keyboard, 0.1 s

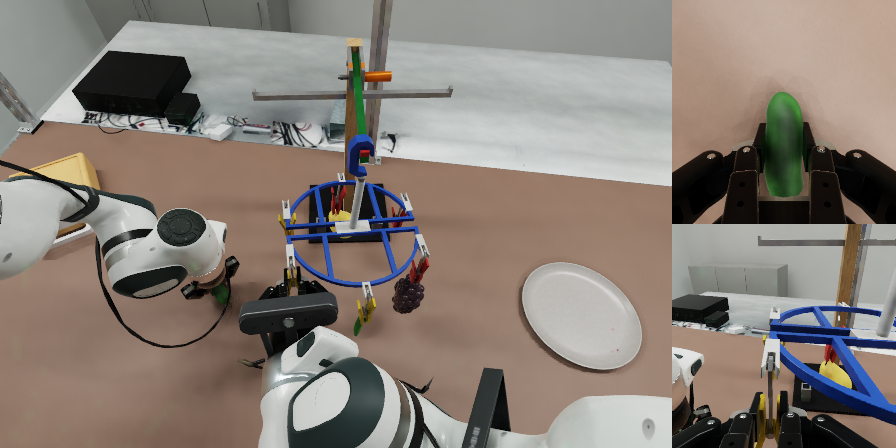R -76 561 281, -12 35 93, 99 -1 13, 18. L -295 819 382, -13 98 16, 77 0 64, 32. Camera 839, 0 82 57, 100 0 0

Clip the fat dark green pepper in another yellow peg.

R> x18 L> d1 r17 s1 x31
